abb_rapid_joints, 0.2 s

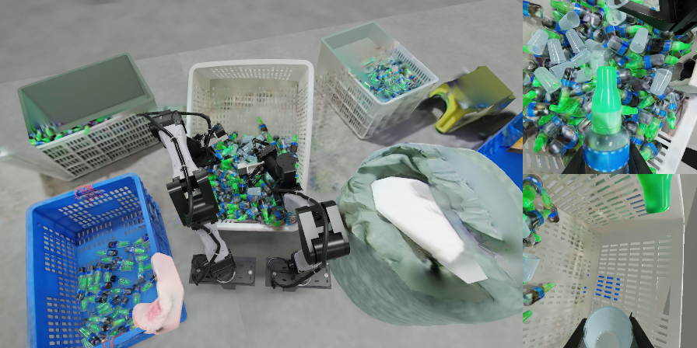R joints 16 85 33 48 -18 -100, 398 40 522, 82 57 -6, -3 15 99, 29. L joints 26 105 100 -90 38 88, 338 175 516, 21 -58 -79, -88 -46 10, 31. Camera -173 14 1304, 50 0 -87, 4 -100 2
T_ROB_R: MoveAbsJ [16.1,85.3,32.8,48.3,-18.0,-99.5], vmax, fine, tool0;
T_ROB_R: g_MoveTo 29.0;
T_ROB_L: MoveAbsJ [25.7,105.4,100.2,-89.6,38.5,88.3], vmax, fine, tool0;
T_ROB_L: g_MoveTo 30.9;

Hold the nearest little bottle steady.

T_ROB_R: MoveAbsJ [19.3,88.0,33.2,56.1,-16.1,-104.1], vmax, fine, tool0;
T_ROB_R: g_MoveTo 0.0;
T_ROB_L: MoveAbsJ [25.6,105.6,101.0,-90.2,39.2,88.0], vmax, fine, tool0;
T_ROB_L: g_MoveTo 0.0;
